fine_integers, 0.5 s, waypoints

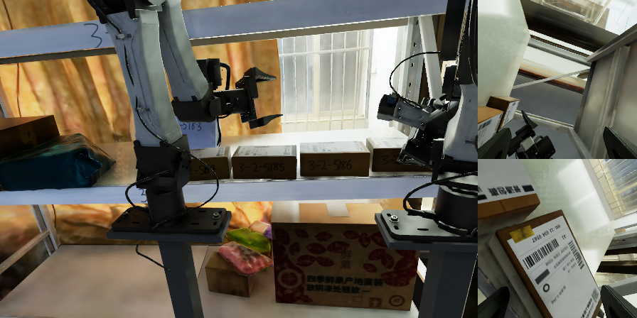R 232 -240 66, 77 24 -60, 63 -45 63, 92. L 320 53 168, 56 -83 -4, 28 14 95, 92. Camera -414 5 278, 92 20 -34, 17 -98 -9
23204,-23961,6566,21374,14689,12485,9173,31985,5343,16782,14491,7136,2107,9156

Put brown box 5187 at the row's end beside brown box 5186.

20231,-23001,7579,22016,16352,8250,9220,31976,5353,16763,14486,7147,2098,9220
